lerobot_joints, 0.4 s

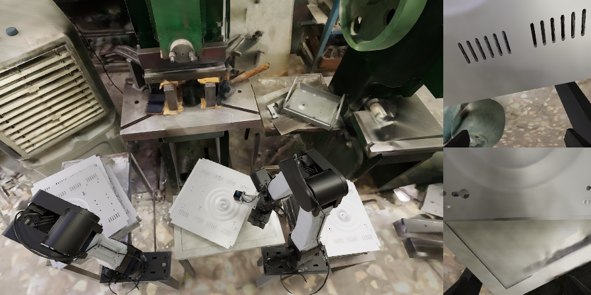R joints 20 104 24 -6 -5 -42, 186 -165 -83, 4 12 -99, 88 -47 -2, 85. L joints 67 90 36 -40 -5 44, 65 436 -8, -11 -2 -99, 37 -93 -2, 82. Camera -123 0 880, 54 -3 -84, -4 -100 1
{"right_j1.pos": 20.4, "right_j2.pos": 104.0, "right_j3.pos": 23.9, "right_j4.pos": -5.5, "right_j5.pos": -5.3, "right_j6.pos": -41.8, "right_grip.pos": 90, "left_j1.pos": 66.5, "left_j2.pos": 90.2, "left_j3.pos": 35.9, "left_j4.pos": -39.6, "left_j5.pos": -5.3, "left_j6.pos": 44.2, "left_grip.pos": 87}

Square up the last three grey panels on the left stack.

{"right_j1.pos": 19.5, "right_j2.pos": 104.9, "right_j3.pos": 24.4, "right_j4.pos": -3.8, "right_j5.pos": -5.6, "right_j6.pos": -44.3, "right_grip.pos": 90, "left_j1.pos": 73.1, "left_j2.pos": 89.8, "left_j3.pos": 35.5, "left_j4.pos": -36.1, "left_j5.pos": -1.9, "left_j6.pos": 42.3, "left_grip.pos": 87}
